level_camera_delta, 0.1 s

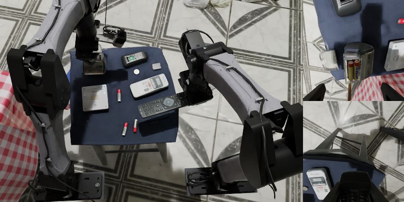R 114 741 298, -3 100 4, 32 4 -95, 42. L -204 717 450, -9 100 -2, 5 -2 -100, 86. Camera 814, -1 93 36, 100 1 0

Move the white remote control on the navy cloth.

R517480509502481496480 L539482483508492498500
